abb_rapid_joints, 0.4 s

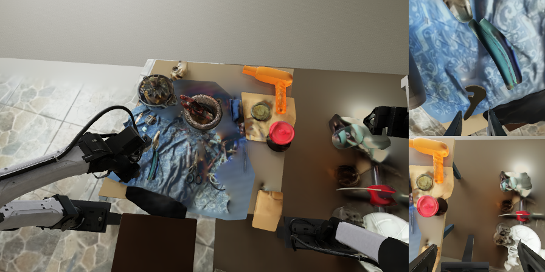R joints -14 78 98 -85 -6 -12, 274 -451 303, 44 -1 -90, -1 -100 0, 92. L joints -46 81 47 -51 1 -10, 162 230 55, 6 -7 -100, -59 -81 2, 28. Camera -4 -24 858, 35 3 -94, 8 -100 0
T_ROB_R: MoveAbsJ [-14.2,78.2,98.2,-84.9,-5.6,-12.1], vmax, fine, tool0;
T_ROB_R: g_MoveTo 91.8;
T_ROB_L: MoveAbsJ [-46.0,80.8,47.0,-51.5,0.9,-9.7], vmax, fine, tool0;
T_ROB_L: g_MoveTo 28.1;

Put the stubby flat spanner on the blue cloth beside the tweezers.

T_ROB_L: MoveAbsJ [-44.2,70.7,40.0,-50.8,3.5,10.9], vmax, fine, tool0;
T_ROB_L: g_MoveTo 26.5;
